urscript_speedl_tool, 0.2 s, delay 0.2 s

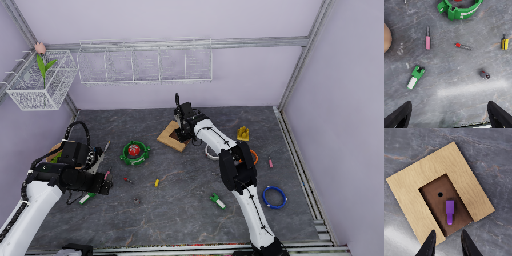R -43 826 624, -24 87 42, 87 0 50, 33. L -337 727 334, 5 94 33, 99 0 -14, 93. Camera 888, 0 78 63, 100 1 0

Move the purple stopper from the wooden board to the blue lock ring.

speedl(in_tool([-0.005, 0.001, 0.005, 0.02, -0.02, -0.01]), a=5) # right
rq_move(168) # right
speedl(in_tool([0.000, 0.000, 0.000, 0.00, 0.00, 0.00]), a=5) # left
rq_move(0) # left
